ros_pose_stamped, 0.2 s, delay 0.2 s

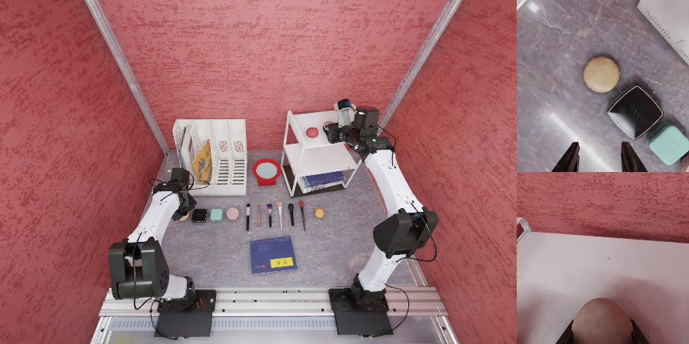R 538 -229 364, 87 28 -41, 31 -95 0, 35. L 300 361 127, 24 25 -94, 72 -69 0, 32. Camera -110 58 884, 63 -1 -78, -1 -100 0
right_pose: {position: {x: 0.5376, y: -0.2287, z: 0.3643}, orientation: {x: -0.830, y: -0.129, z: -0.537, w: 0.084}}
right_gripper: {position: 0.0346}
left_pose: {position: {x: 0.3001, y: 0.3606, z: 0.1270}, orientation: {x: -0.906, y: -0.386, z: -0.162, w: 0.067}}
left_gripper: {position: 0.0323}

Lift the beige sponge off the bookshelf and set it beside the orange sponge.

right_pose: {position: {x: 0.5133, y: -0.2362, z: 0.3786}, orientation: {x: -0.828, y: -0.133, z: -0.538, w: 0.087}}
right_gripper: {position: 0.0199}
left_pose: {position: {x: 0.3002, y: 0.3604, z: 0.1268}, orientation: {x: -0.906, y: -0.386, z: -0.162, w: 0.066}}
left_gripper: {position: 0.0319}
